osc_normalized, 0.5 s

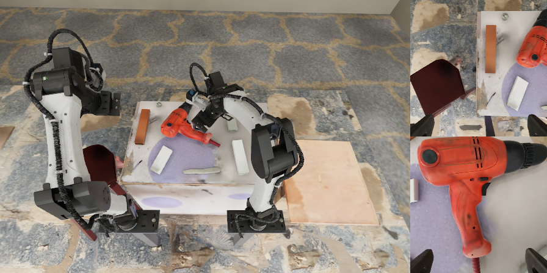R 363 -32 286, 26 38 -89, 83 -56 0, 94. L 274 279 458, 47 1 -88, 0 -100 -1, 94. Camera -186 -30 1007, 55 -1 -84, 0 -100 2

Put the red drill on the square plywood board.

[0.027, 0.090, -0.064, 0.014, -0.020, 0.092, -1.00, 0.000, 0.000, 0.000, 0.000, 0.000, 0.000, -1.00]
